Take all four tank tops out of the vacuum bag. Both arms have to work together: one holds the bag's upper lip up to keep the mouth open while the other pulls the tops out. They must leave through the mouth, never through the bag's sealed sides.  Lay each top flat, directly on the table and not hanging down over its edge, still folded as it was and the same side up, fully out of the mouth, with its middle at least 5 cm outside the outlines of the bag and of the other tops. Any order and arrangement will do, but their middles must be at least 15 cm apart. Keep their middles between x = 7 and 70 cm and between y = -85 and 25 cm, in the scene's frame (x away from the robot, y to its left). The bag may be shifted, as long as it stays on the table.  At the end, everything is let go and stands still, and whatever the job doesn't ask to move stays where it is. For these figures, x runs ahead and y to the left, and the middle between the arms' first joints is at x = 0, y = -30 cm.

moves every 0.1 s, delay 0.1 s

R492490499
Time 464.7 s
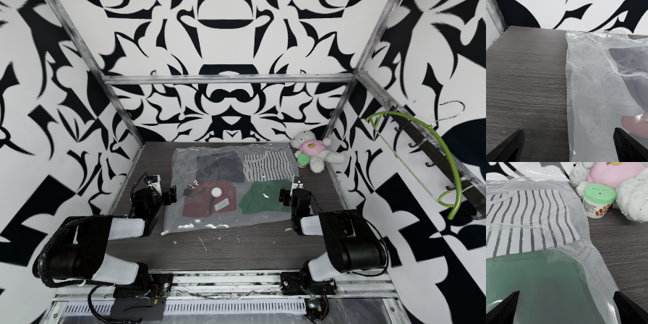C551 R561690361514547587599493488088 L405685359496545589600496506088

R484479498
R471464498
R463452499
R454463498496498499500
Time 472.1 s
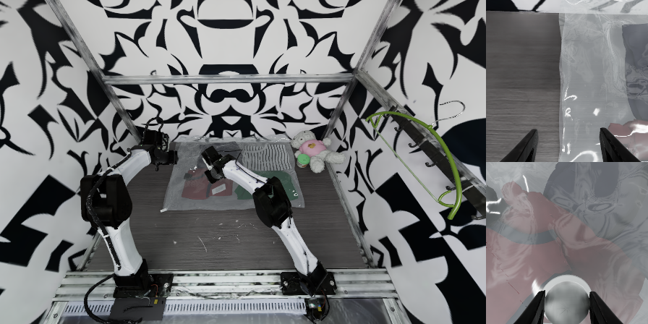C551 R462689377471588539580500560041 L405677398499585552600500503059

R504499502 L498512496483502500500
R502499501 L498511494485502500500
L498510491488501500500
L498509492488501499500
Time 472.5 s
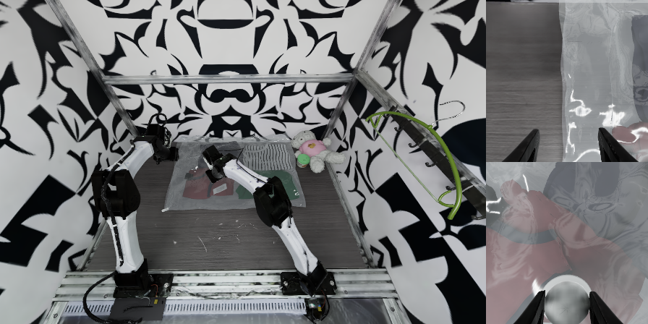C551 R464689378472588538579499561041 L405678401499590543600500501058

L498509495488501499500
L498507500489501500500
L498509495490501500500
L498510490490501500500
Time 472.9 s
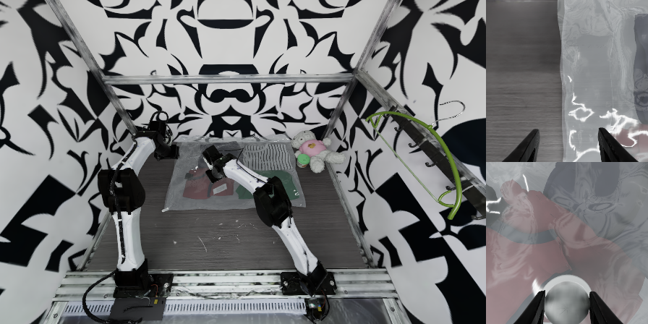C551 R464689378472588538579499561041 L405678404499593538600500501058

L498509488492500500500
L498507490494500500500
L498506492495500500500
L497506493495500500500
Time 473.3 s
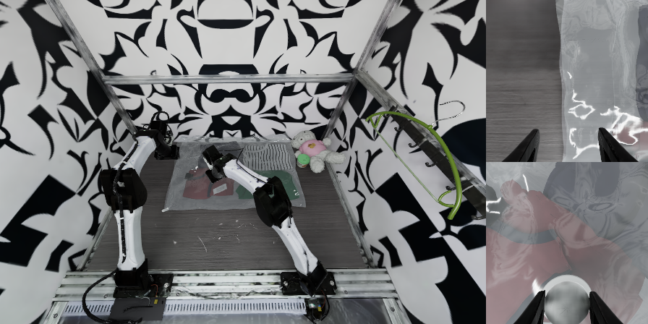C551 R464689378472588538579499561041 L405679402499594534600500501058

L498505494496500500500
L498504497
L498502498
hold
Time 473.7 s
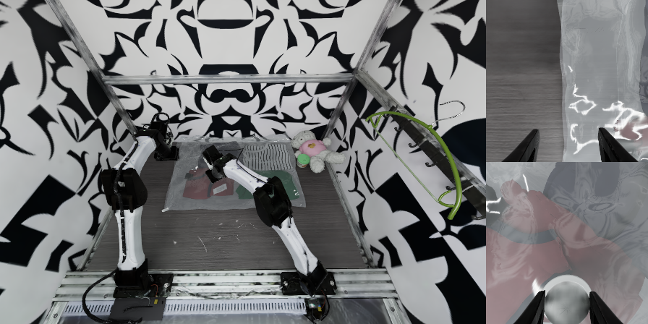C551 R464689378472588538579499561041 L405680401499595530600500501058

hold
hold
L501499502
hold
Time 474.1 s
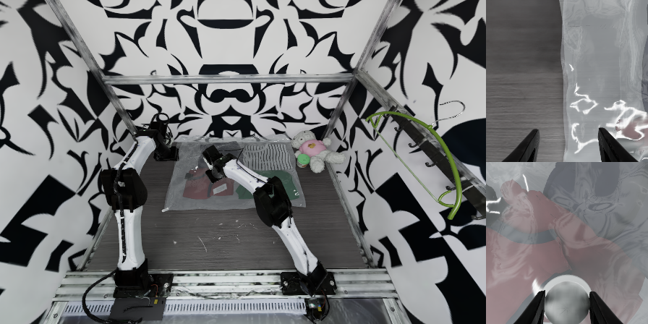C551 R464689378472588538579499561041 L404680401499595530600500501058

hold
hold
hold
R500500500500500500526 L500510499
R500500500500500501526 L500520498
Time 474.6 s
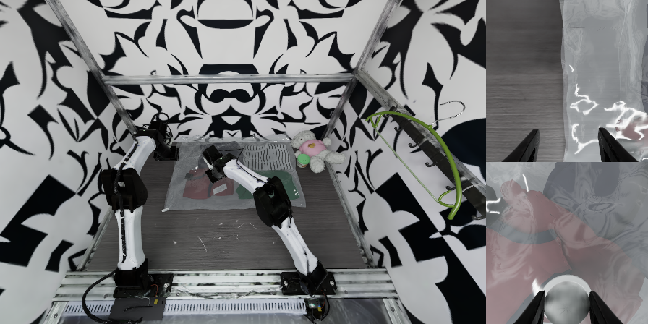C551 R464689378472588538580499561041 L404680401499595530600500501058

R500499500500500501524 L500529498
L500527499
R499487494 L500519504504499500500
R500474490 L500516506505499500500
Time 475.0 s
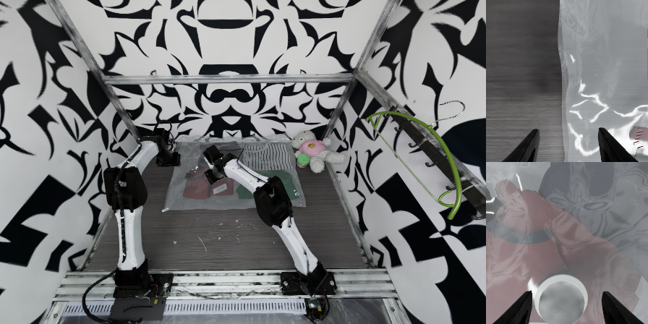C551 R465689378473588538580499560066 L404691399499596526600500501058

R499460484 L500508506505499499500
R498446480 L500501505504500499500
R497435480502499503500 L500497504504500500500
R488435478508503506500 L500496502503499500460
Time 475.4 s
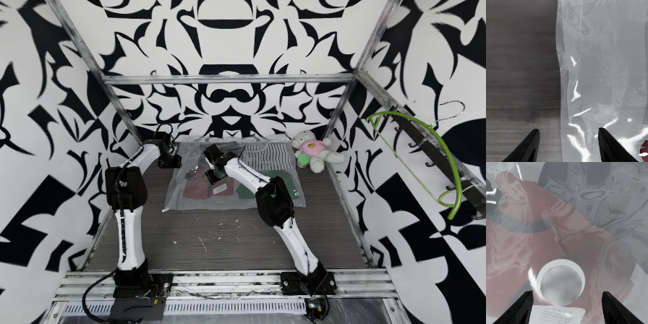C551 R467685375475590536581499559066 L404694400499596529600500501058

R483443475513507508500 L500497501502499500460
R479456471516512509500 L500496500501499500461
R473464475519515511500 L500495500501499500482
R469467482522517513496 L500495500501499500495
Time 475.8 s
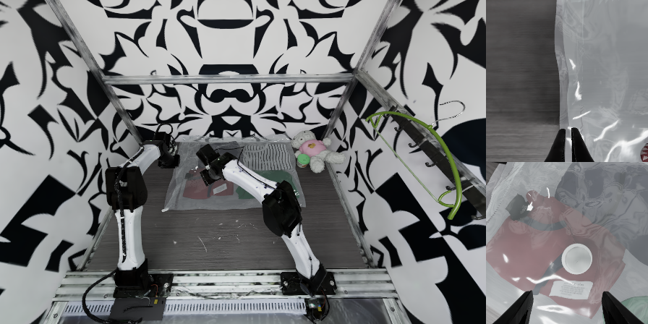C551 R463673366475585545584496554066 L404695400500596530600500501004

R471468487522518513500 L500495500
R479468494519515512500 L500495500
R483465498518514512500 L499494500
R487466499516512512500 L500494500
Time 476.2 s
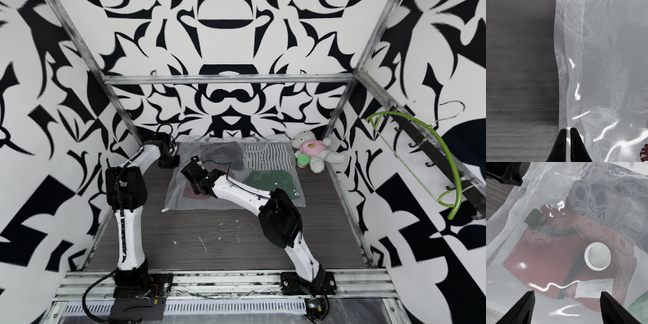C551 R454672359477576561590493543062 L404695400500596529600500501003

R488466498514511511500 L500495500
R489469496513509510500 L499496501
R489471494511507509500 L500498501
R492475495509505507500
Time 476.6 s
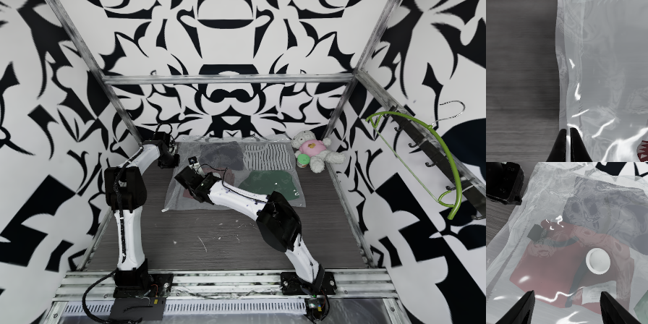C551 R451669359480568571594494533062 L405694400500595530600499501003

R494475496508505507500
R494476496508505507500
R492477494508505507500
R491478493508504506500
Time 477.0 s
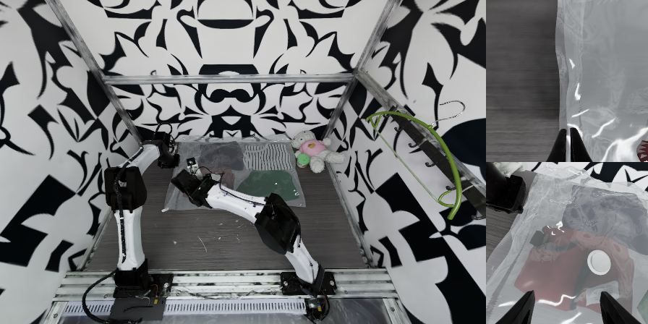C551 R450667358481564575596495528062 L404694400500595530600500501003

R493480494506503505500
R495482497505502505500
R497483499504501504500
R497484499504501504500
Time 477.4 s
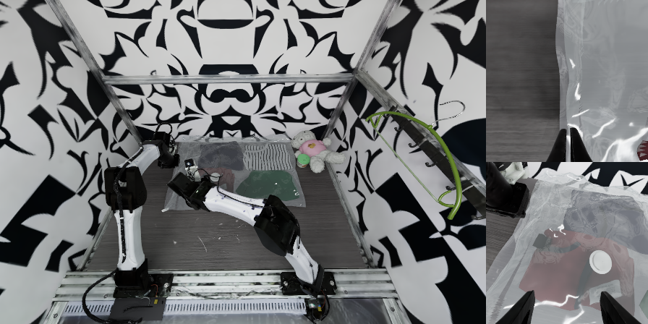C551 R449666357482561577596495526062 L404694400500595530600500502003

R497484499503501504500
R497485499503501504500
R496486498503500503500
R496486498503500503500
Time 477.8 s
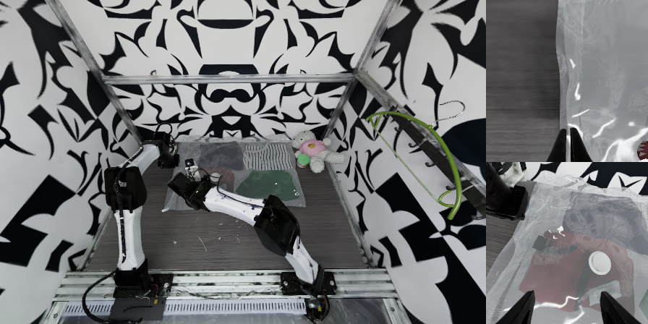C551 R449665357482560578597496525062 L404694400500595530600500502003

R498488499502499503500
R499491500
R500496501
R501502500
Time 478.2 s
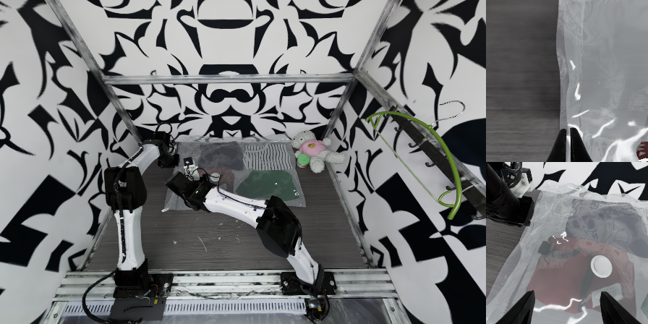C551 R447661357480557580597499525062 L404694400500595531600500502003

R501507500
R501507500
R501507500
R501506500
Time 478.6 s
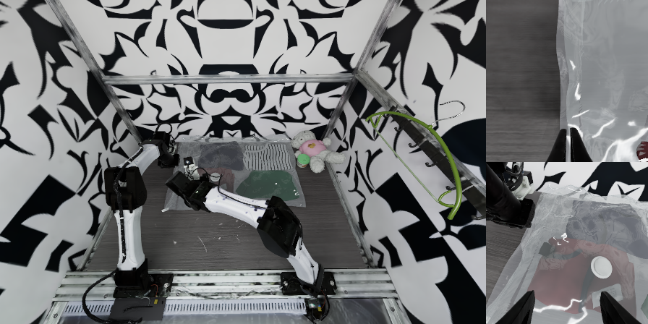C551 R447661357480557580597499525062 L404694400500595531600500502003

R500505500
R500504500
R499503500
R499503499
R499503499
R499503499
R499503500
R500503500
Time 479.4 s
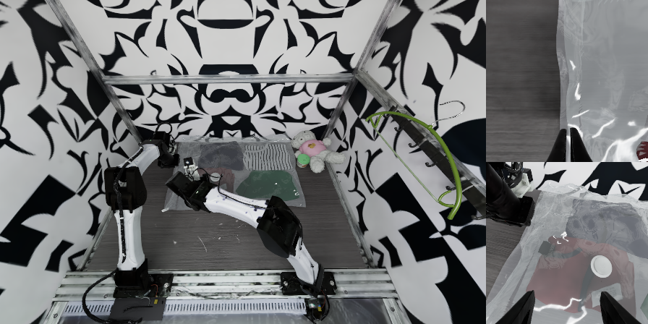C551 R448661357480557579597499526062 L404694400500595531600500502003

R500502500
R500502500 L503490496
L507479494
L513467490
L518455488
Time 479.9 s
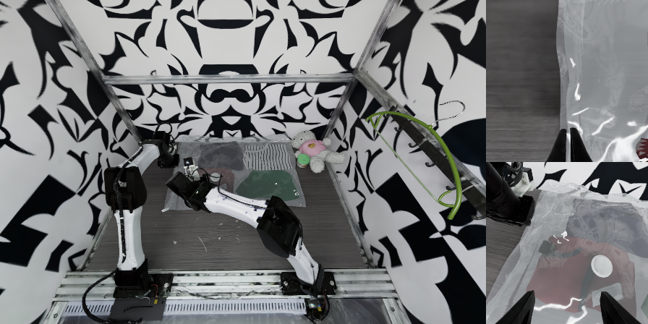C551 R447661356479557579597499526062 L405693399500596529600500502003

L516459490
L523462489501496496497
L528470486498492493497
L530476484497490491497
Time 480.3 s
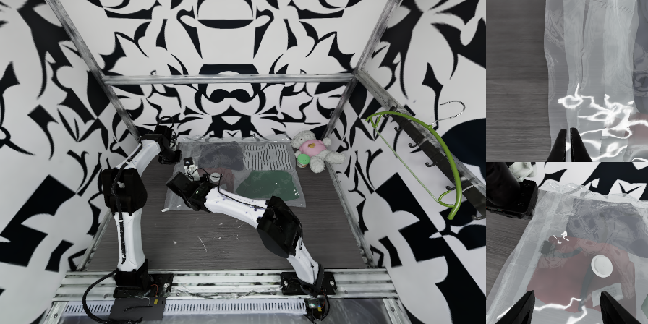C551 R447661356479557579597499526062 L410682398500595531600499502003

R494504501503500499500 L536477482496489490497
R489508501505500500500 L540476481496488488497
R487509503507500500500 L538475483497488488497
R482515504511500500500 L535476484497489488497
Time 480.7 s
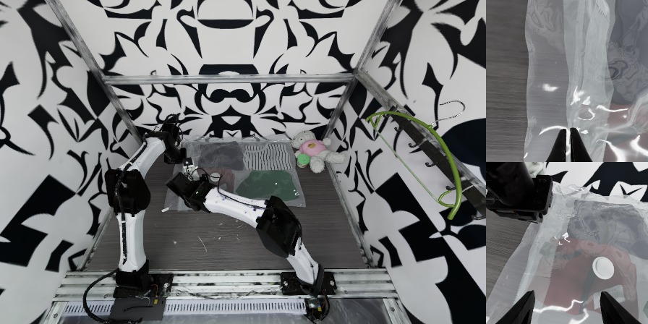C551 R446662357479556580596499527062 L420678394503596527599493512003

R477518505515500500500 L532477484497490489497
R478518508514500501500 L522482487498492492497
R481517511512501501500 L514486489498495494497
R488511514509502502500 L507488492499497495497
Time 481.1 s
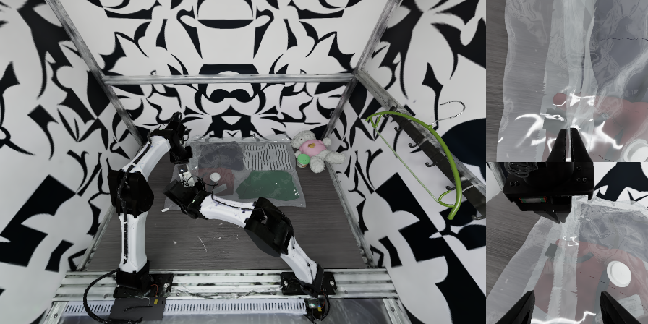C551 R440670358477549584596495529062 L429675392508596526597487520003

R492506514507502503500 L504490494499498496497
R495504513505502503500 L504490495500499497497
R496501511504502502500 L504490495500499497497
R498502511503503502500 L503491496
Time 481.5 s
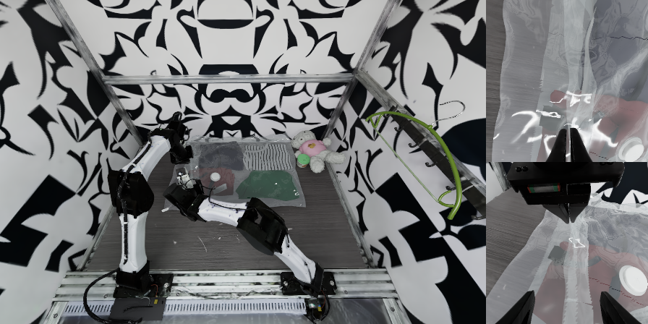C551 R437674360476545586595494530062 L429674391509596526596485522003

R499502512502503502500 L502493497
R499501513503503502500 L501497498
R498500513503502502500
R497501513503502502500
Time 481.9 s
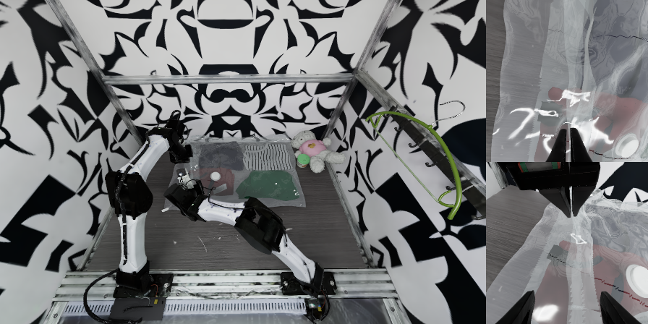C551 R437676361476545586595494529062 L430672391510596526596483523003

R498502511502502502500
R499503509 L500501499
R501504507 L500502498
R501504507501502500460 L500501498
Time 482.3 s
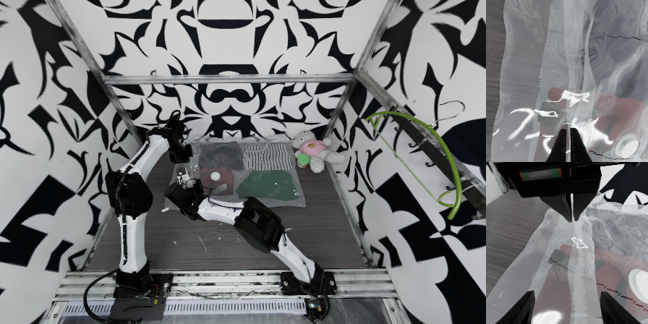C551 R436676362476543587595495529062 L430672391510596527596483523003

R501504507501502500460 L500502498
R501504506500502500460 L500501498
R498502501500500500475 L502502497
R499502500500500500477 L502502496
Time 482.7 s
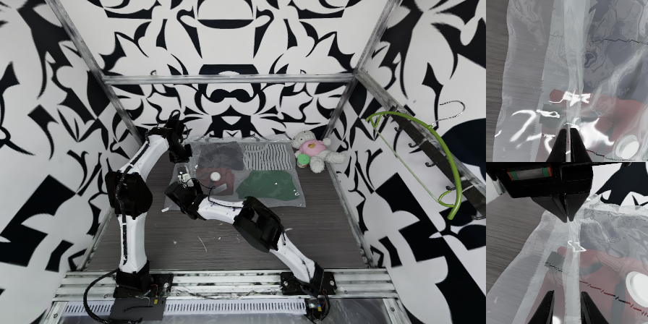C551 R436676364477542588596494527024 L429671392509596528596484523003

R500502500499500500477 L503502496
R500502500499500500477 L503502496
R500502500 L503502496
R500502500 L503502496
L503502496
R500502500 L503502496
L503502496
R500502500 L503502496
L503502496
L503502496
R499502499498500505515 L503502496
R499503499496500511515 L503502496
R499503499494499520515 L502502496
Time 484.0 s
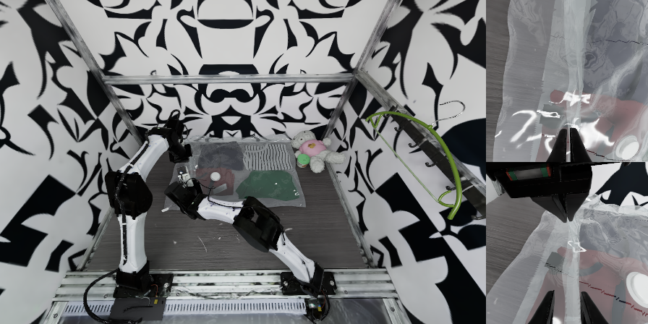C551 R436676364477542588596496527030 L429671391510596527596484523003

R501505499491499526500
R501503498490499531500
R500494498490499534500
R498486497492499532500 L498500501
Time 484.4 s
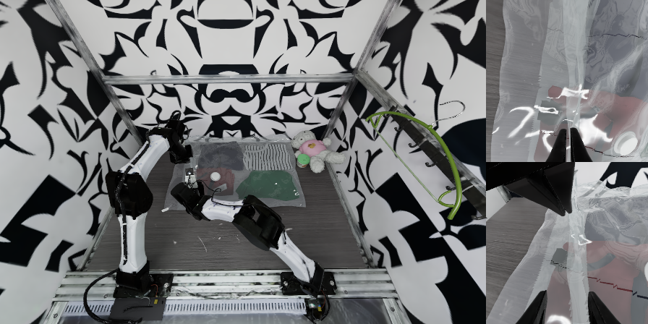C551 R436681365469543585595518526038 L430672390510596526596484523003

R497482496493499527500 L498500502
R497482496496499519500 L498500502
R498482495497499513500 L498500502
R498481495499498509461 L499500502
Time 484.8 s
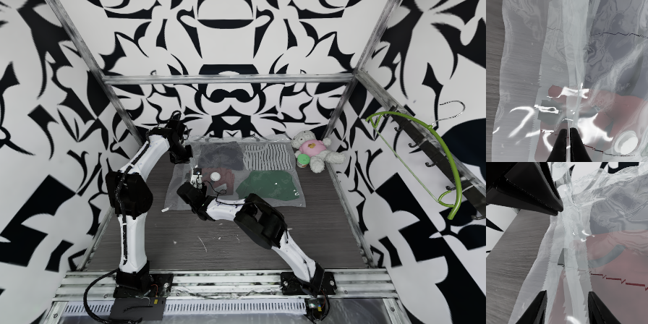C551 R436682365462541583589539522038 L430672390510596525596484522003

R499481495500498507461 L499500502
R499479496500499506475 L500499503
R499479496500499506475 L500499504
R499479497501500506475 L500498505
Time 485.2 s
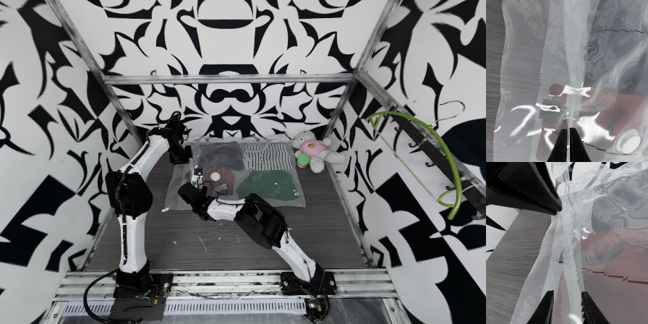C551 R436682364460541582588540523025 L430672389510597524596484522002

R499479498501500506490 L500498506
R498480500502501506490 L500497507503500500499
R497480501502501506490 L499497507503500500499
R496481502503501506490 L499497507504500500499
